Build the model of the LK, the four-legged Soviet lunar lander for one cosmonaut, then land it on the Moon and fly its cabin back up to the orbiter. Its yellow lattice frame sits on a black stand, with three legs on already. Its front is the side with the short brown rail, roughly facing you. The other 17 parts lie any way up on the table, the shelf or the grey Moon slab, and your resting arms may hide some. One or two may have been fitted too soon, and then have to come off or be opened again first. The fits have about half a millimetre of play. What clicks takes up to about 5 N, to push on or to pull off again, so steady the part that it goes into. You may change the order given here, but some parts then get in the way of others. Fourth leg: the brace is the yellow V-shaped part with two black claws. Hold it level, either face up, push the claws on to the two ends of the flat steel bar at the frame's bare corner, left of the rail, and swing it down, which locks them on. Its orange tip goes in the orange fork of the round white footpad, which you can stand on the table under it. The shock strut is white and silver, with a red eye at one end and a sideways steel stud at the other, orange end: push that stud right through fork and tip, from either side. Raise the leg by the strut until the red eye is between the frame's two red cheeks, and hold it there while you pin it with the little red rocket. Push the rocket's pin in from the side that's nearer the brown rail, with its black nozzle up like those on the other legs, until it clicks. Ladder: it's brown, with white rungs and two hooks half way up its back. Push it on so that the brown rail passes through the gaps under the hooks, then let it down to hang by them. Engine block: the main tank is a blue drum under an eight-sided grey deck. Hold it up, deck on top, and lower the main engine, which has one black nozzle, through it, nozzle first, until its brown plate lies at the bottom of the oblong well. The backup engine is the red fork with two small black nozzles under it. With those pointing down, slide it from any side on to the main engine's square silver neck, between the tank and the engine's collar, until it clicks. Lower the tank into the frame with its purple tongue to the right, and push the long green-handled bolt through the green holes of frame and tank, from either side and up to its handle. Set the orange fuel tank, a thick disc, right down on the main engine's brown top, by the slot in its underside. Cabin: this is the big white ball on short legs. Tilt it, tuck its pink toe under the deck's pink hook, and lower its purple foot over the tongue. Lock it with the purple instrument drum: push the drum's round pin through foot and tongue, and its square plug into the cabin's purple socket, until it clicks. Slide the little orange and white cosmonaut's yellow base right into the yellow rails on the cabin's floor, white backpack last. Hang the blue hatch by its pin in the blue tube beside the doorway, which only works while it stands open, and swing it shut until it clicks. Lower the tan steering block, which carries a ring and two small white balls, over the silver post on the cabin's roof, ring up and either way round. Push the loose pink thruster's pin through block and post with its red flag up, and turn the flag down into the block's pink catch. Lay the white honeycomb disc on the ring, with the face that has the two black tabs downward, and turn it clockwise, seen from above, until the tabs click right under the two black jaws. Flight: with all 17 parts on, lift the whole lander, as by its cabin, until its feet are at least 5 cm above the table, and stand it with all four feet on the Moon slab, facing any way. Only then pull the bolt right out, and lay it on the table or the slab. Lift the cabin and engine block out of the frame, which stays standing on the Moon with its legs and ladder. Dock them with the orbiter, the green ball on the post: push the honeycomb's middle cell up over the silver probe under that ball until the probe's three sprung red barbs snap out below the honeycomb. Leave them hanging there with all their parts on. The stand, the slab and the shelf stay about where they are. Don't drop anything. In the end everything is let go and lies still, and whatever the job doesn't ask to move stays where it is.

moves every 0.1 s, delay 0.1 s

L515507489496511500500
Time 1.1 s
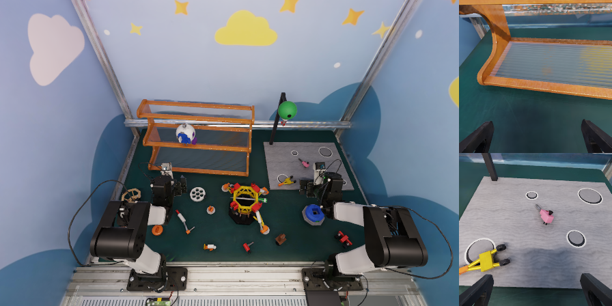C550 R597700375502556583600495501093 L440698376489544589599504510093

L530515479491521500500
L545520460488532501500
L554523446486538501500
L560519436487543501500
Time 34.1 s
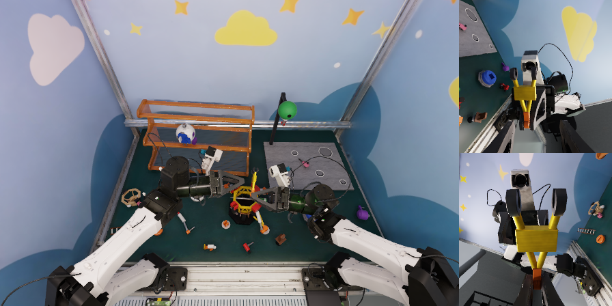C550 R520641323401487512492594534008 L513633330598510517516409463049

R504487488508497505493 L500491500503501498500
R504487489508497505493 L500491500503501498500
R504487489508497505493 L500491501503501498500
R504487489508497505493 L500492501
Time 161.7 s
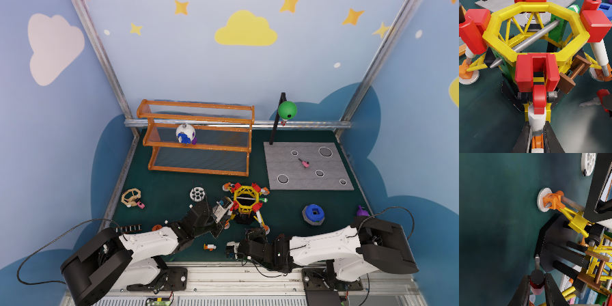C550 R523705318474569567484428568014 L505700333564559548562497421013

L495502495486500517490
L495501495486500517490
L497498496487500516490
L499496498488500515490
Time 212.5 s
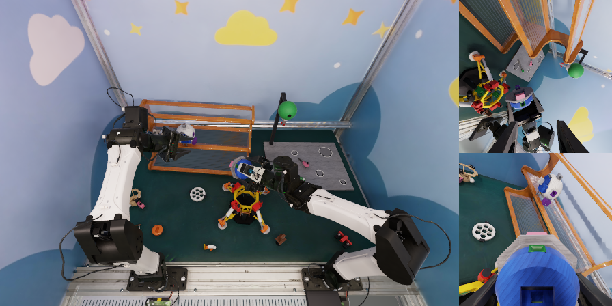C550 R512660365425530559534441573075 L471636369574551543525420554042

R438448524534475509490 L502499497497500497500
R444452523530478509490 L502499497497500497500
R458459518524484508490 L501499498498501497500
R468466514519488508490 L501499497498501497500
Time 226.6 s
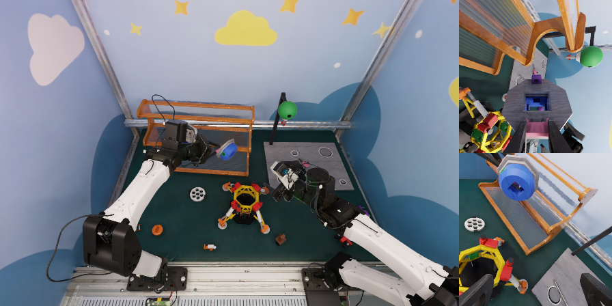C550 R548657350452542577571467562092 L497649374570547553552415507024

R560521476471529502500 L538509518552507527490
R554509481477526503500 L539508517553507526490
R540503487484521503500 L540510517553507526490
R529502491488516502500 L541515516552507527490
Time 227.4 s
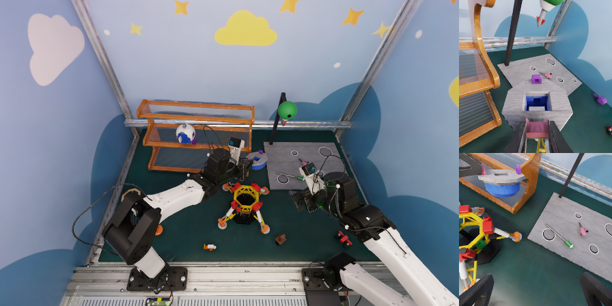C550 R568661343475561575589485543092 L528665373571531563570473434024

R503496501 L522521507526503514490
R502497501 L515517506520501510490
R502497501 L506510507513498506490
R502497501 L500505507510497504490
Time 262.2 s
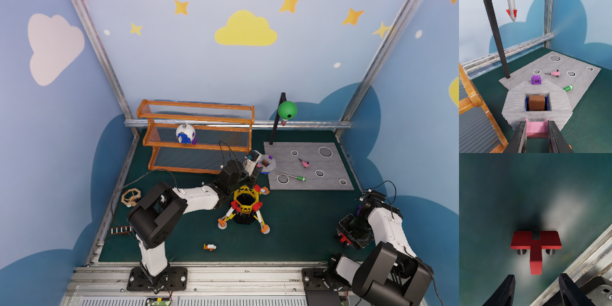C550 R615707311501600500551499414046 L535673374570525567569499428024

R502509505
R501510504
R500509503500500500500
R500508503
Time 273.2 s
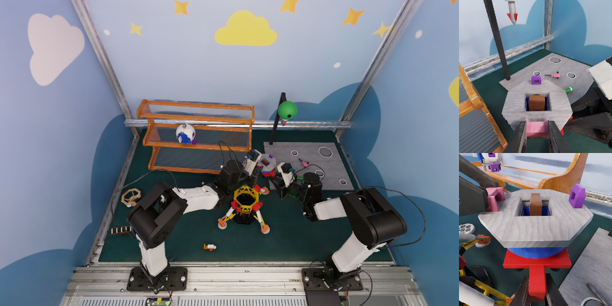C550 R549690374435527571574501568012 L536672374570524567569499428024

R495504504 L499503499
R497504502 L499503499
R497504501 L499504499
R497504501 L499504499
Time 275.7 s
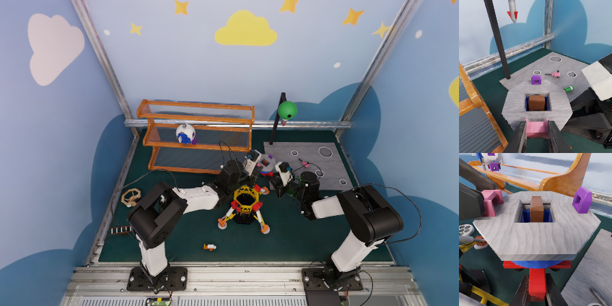C550 R547690375434527570573501568012 L535672374570525567570499428024

R493494507502499500490 L503501495499503500490
R494493507 L506501493498504499490
R494493507 L508501491498506499490
R495492506 L509501490498506499490
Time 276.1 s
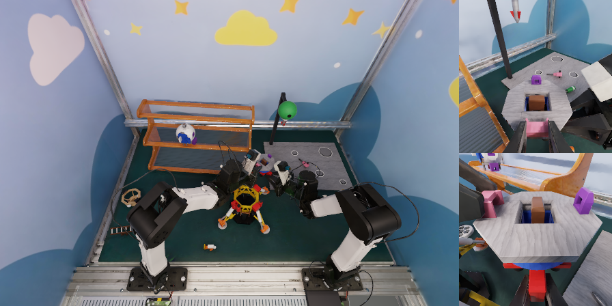C550 R546690376434527570573501568012 L535672375569525568570500429024

R494491507 L512501487498507499490
R494491507503500501490 L513501486497508499490
R493490507504500501490 L515501484497509499490
R494490506504499501490 L514502485497508499490
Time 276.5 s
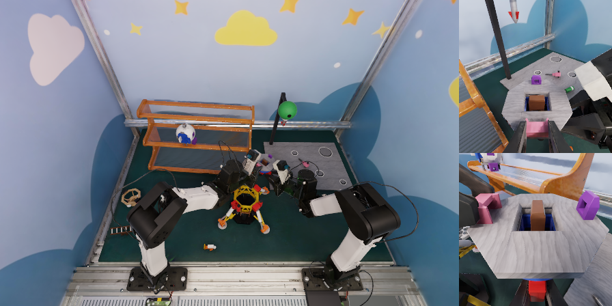C550 R545691377434527570573501568012 L536672374570525567569499428024

R495489505504499501490 L512501487498507499490
R496489505504499501490 L511500488498507499490
R496489505504500501490 L511500488498507499490
R496489505504499501490 L511500488498507499490
R496489505504499501490 L511500488498507499490
R496489505504499501490 L511500488498507499490
R496489505504499501490 L511500488498506499490
R496489505504499501490 L511500488498506498490
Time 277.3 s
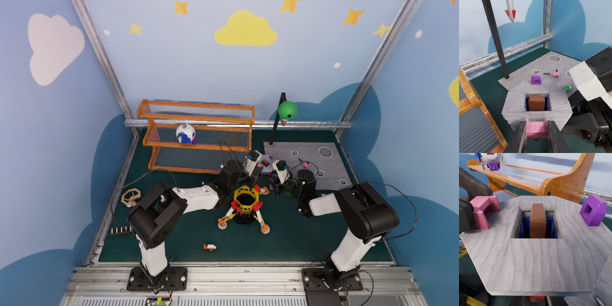C550 R545691377434527570573501568012 L536672373571525566569499427024

R496489505504499501490 L510500489498506498490
R496489505504499501490 L510500488498506498490
R497490504503500501490 L511501487498507499490
R497491502503500501490 L511502487498507499490
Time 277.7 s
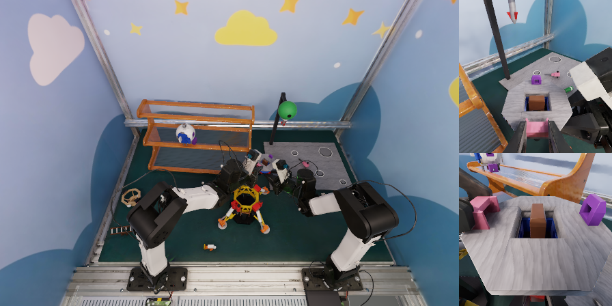C550 R545690378434527570573501568012 L535672374570524567569499428024

R497493501 L511503486497507499490
R497492501 L511503486497507499490
R497492501 L511503486497507499490
R498493501 L511503486497507499490
R497493501 L511503486497507499490
R497493501 L511503486497507499490
R497492501 L511503486497507499490
R497493501 L511503487497507499490
R497492501 L510503487497507499490
R497492501 L510503487498507499490
R497493501 L510503487497507499490
R497493501 L510503487498507499490
R498493501 L510503487497507499490
R497493501 L510503487497507499490
R497493501 L510503487497507499490
R497493501 L510503487497507499490
R498495501 L508503490498505500490
R497497501501499501490 L506504492498504500490
R497498501 L504504495498503500490
R498498501 L503503496499502500490
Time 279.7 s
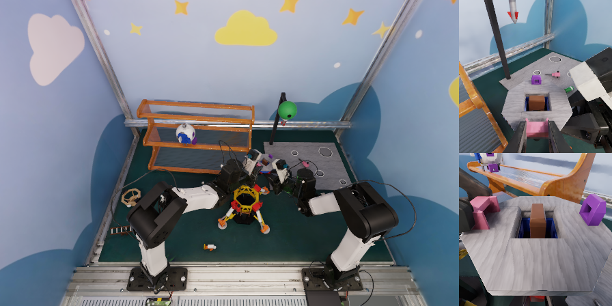C550 R545690377434527570573501569012 L535672374570525567569499428024

R498499502 L502502498499501500490
R498500502501500501490 L500502501500500500490
R499501502 L499501502
R499500502500501500519
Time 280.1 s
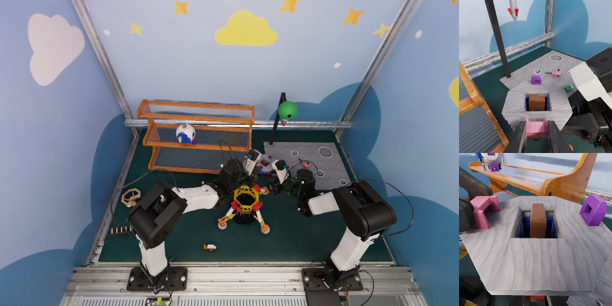C550 R544691377433527569572502569012 L535673374570526567570499428024

R500499502500501500519
R500499502500501500516
L496500506501497500490
L496500505501497500490
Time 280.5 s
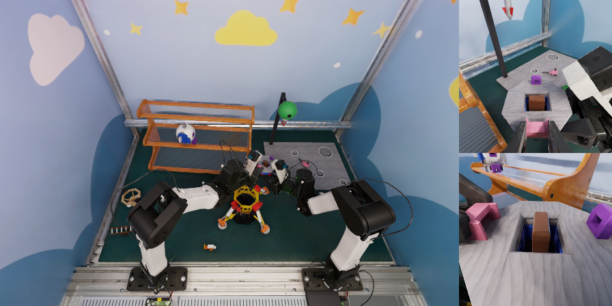C550 R544691378432526569572502570030 L536673373571526565568498427024

L496500505501497500490
L496499505501497500490
L496499505501497500490
L496500505501497500490
L496500505501497500490
L496500505501497500490
L496500505501497500490
L496500505501497500490
L496499505501497500490
L496500505501497500490
L497499505
L497499505
L497500505
L497499505
R504500497 L497500505
R506500493500499499500 L496499505
R510499487 L496499505
R513497482 L496499504
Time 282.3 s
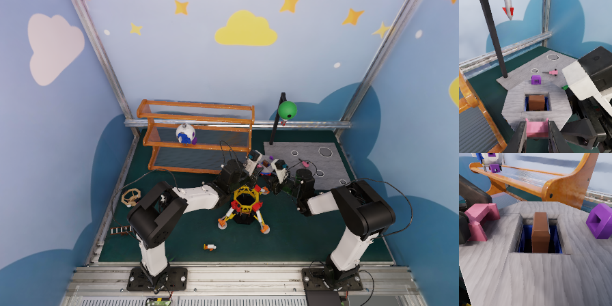C550 R544691378433526569572502569030 L536673373571526565568498426024

R513497481 L496500505501497500490
R512498482 L493501508501496501490
R510499483 L489502511501494502490
R509500483499497499500 L488504512501493503490
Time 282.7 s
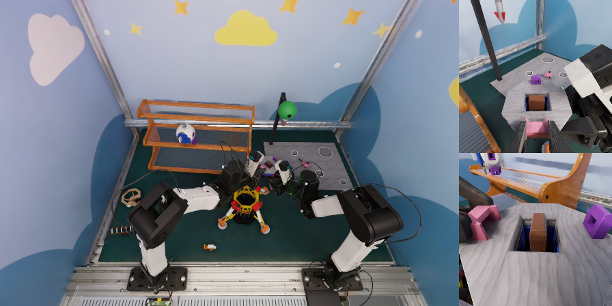C550 R547689375434526571573502568030 L539672371575524562564497424024

R509501482498497499500 L487504513501492503490
R507502483498497499500 L485505515501491503490
R507501483499497499500 L484505516501491504490
R507501483499497500500 L482506518501490504490
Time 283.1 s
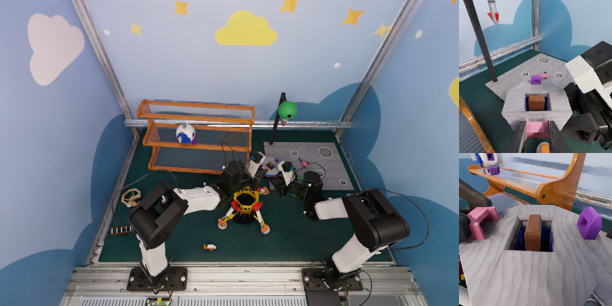C550 R550688373435526571574501567030 L540671369577523560562495422024

R506501484499497500500 L482506519502490505490
R504502485499496500500 L481506519502489505490
R501503486499496500500 L481506520502489505490
R500504487499496500500 L480506520502488505490
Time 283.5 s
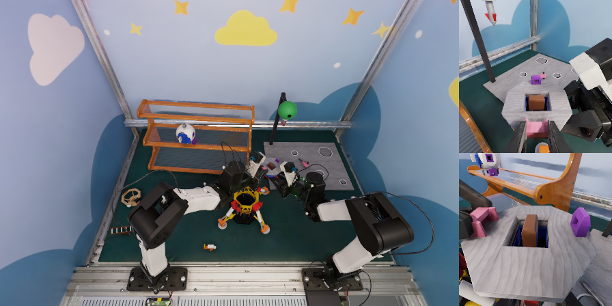C550 R551687373436526572575501566030 L540671369577523559562495421024

R500504487499496500500 L480506520502488505490
R500504487499496500500 L480506520502488505490
R500504487499496500500 L480506520502488505490
R500504487499496500500 L480506520502488505490
R500504487499496500500 L481506519502489505490
R499503489499496500500 L484504516502490504490
R498504492498496500500 L487501515502492502490
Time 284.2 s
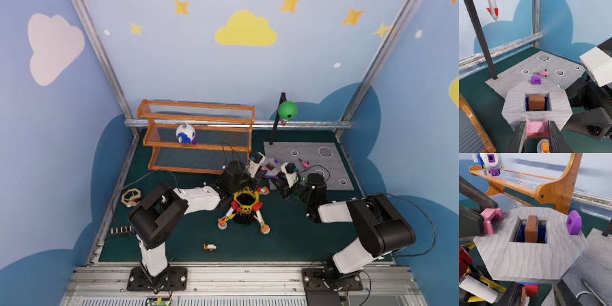C550 R552687371435525571574501567030 L539673370575526561564496423024

R498505495498497499500 L489498513503493501490
R499506496 L490497512503493500490
R499506496 L491496512504493500490
R499506496 L491496512503493500490
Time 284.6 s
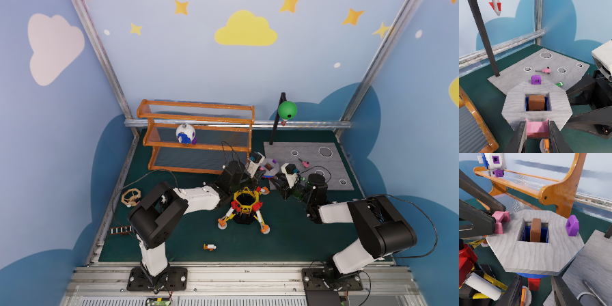C550 R552686370434525571573500568030 L539674370574527561564496424024

R499506496 L491495512503494500490
R499507497497499500500 L491495511503494500490
R499507497497499500500 L491495511503494500490
R499507497497499500500 L491495511504494500490
R499507497497499500500 L491495511504494500490
R499507497497499500500 L491495511504494500490
R499507497 L491495511503494500490
R499506497 L491495511503494500490
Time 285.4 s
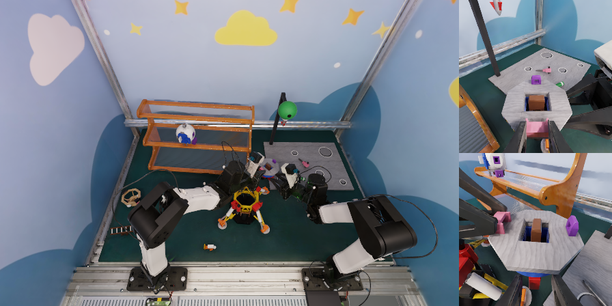C550 R551686370433525570573500569030 L538674371574528562565497424024

R500506498 L492495510503494499490
R500506498 L493495509503495499490
R501505499 L494495508503496499490
R501505499 L494495508503496499490
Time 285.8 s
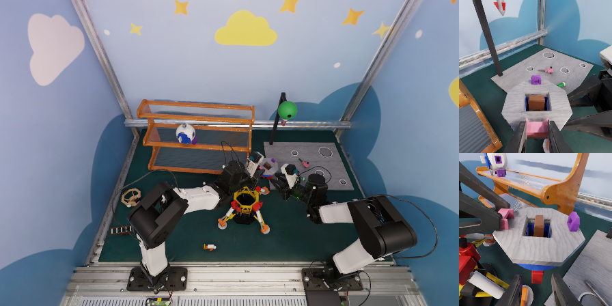C550 R551687369433525570572501569030 L537674372573528563566497425024

R501505499 L494495508503496499490
R501505500 L494495508503496499490
R501505500 L495495508503496499490
R501505500 L495495508503496499490
R501504500 L495495507503496499490
R501504500 L496494506503497499490
R501505500 L496493505503497499490
R501505500 L497494505503497499490
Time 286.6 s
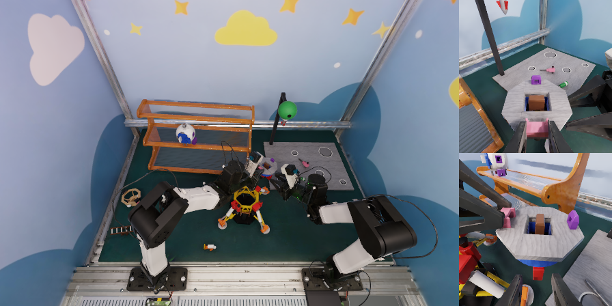C550 R551687369433525570572501569030 L537674372572528564567498426024

R501504500 L497494505503497499490
R501504500 L497493505503497499490
R501504500 L497493505503497499490
R501504500 L497494505502498498490
R501505500 L497493504502498498490
R501504500 L497493504502498498490
R503508494496500498500 L496493500501501500490
R506512489493499497500 L494492496500504501490
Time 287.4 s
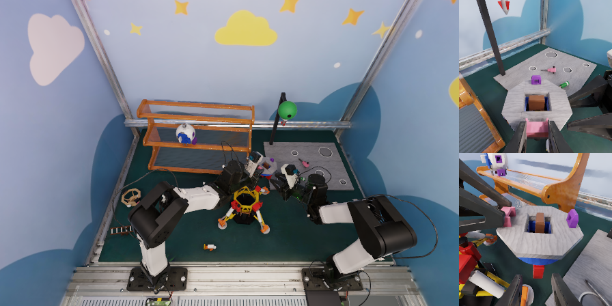C550 R551687369433526569572501569030 L537674372572528564567498426024

R506509482492497494500 L489485492500508502490
R504502477492495493500 L485476487500511502490
R499493473493492491500 L480463483501514501490
R496490470492490489500 L478457480501515501490
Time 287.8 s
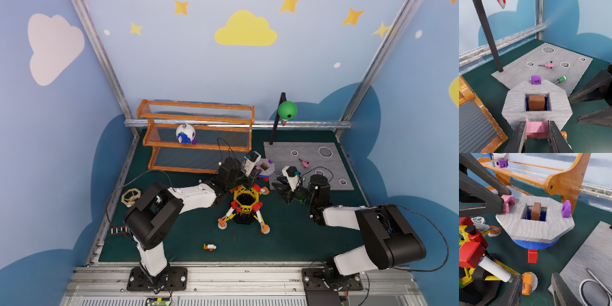C550 R553686364432533566570502571030 L533672371575531558561498421024

R493487469491487487500 L477459478501517501490
R490482469491485486500 L478463477500518502490
R488481468491483485500 L480463477499519502490
R485483464490481484500 L481459476500519502490
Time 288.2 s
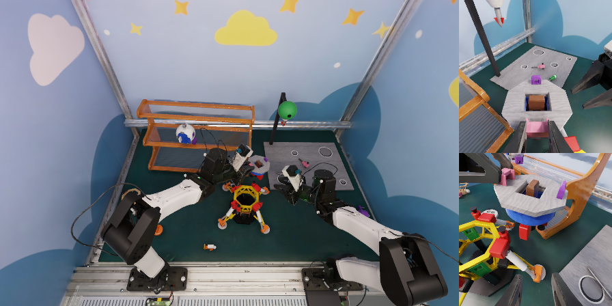C550 R551677358430542557562496579030 L524662367582533547550498413024

R485484464489479484500 L481456474500520501490
R486483465489478485500 L480456472501521501490
R487483468489478486507 L479459469500522501490
R488485469489477486507 L478463466499523501490
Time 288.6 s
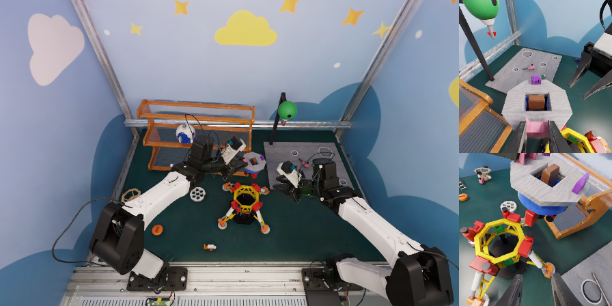C550 R547668351427554542546493589033 L517650363588534533536499407024

R488489473488477487509 L477464463500524501490
R488488476488476487506 L477464461501526500490
R488488479490478489506 L480470465503525498490
R488487481491480491500 L485477470503524495490
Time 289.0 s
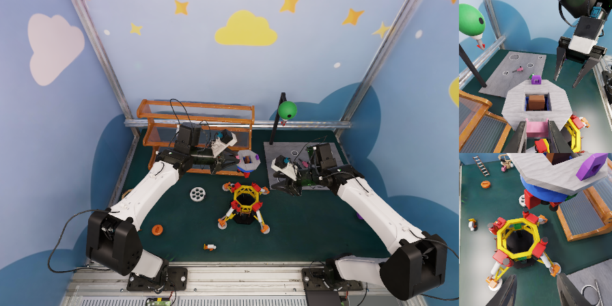C550 R543661350428565523526495596043 L510639358592534518518504402024

R491491481492484494500 L495503474500521494490
R493493484493487495500 L503523478497518494490
R495497486494491497500 L508535478497515494490
R496498487496494499500 L510538480497513494490
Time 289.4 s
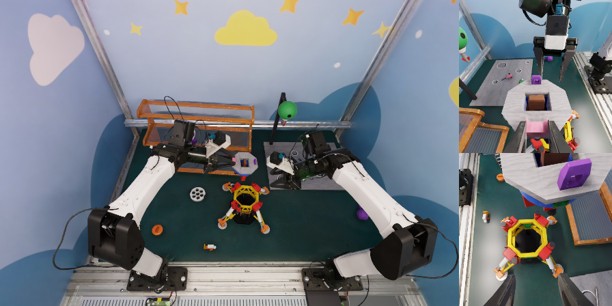C550 R541659348429570513515497599044 L508644354595531504503504400024

R497499488496495500500 L511533484499511493490
R496499490497496500500 L511525486500509493490
R496498491497496500500 L510519488500508493490
R496498492497497501500 L507514489500507494490
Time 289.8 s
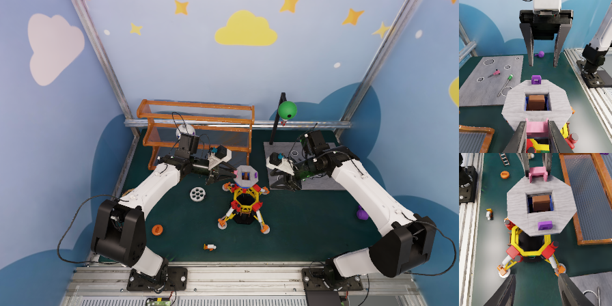C550 R541659347430570511514498599044 L510656351596529497497503400024

R496498492497497501500 L506511491498506495490
R496497493498497501500 L504510490497505496490
R496497493498497501500 L504508490496505497490
R496497493498497501500 L503508489496504497490
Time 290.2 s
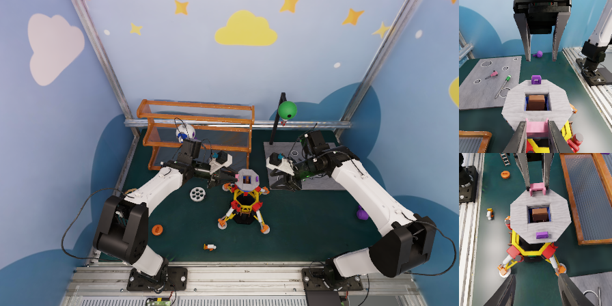C550 R541659347430570511513498599044 L511660351596527496495504400024

R496497493498497501500 L503505490496504497490
R496497493498497501500 L502506489495504498490
R496497494498498501500 L502505490495504498490
R497498496 L502507489494504498490
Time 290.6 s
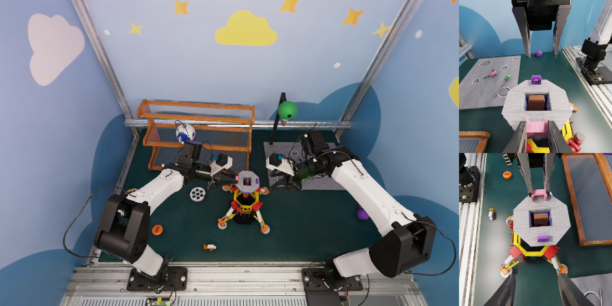C550 R541659346429570509512499599044 L512662351596526496494504400024

R498499498 L502507489495504498490
L502505489495504498490
L501502490495504498490
L501500490495503498490
